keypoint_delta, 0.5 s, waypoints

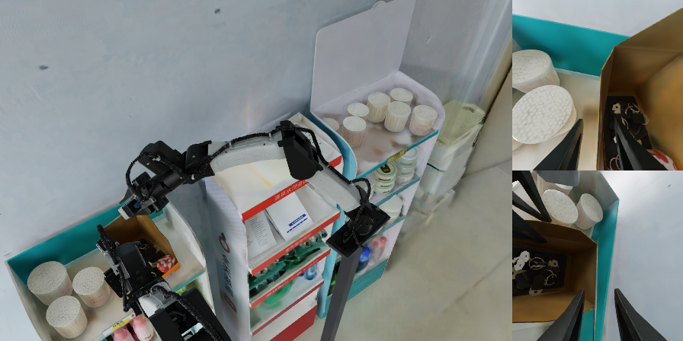R -337 917 725, -79 59 -15, -58 -66 47, 40. L -356 998 602, -56 53 63, 70 -11 71, 41. Camera 1097, 0 73 68, 100 0 0

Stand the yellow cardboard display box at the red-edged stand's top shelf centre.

R499501496498498506503503502 L492501511502498500505496510
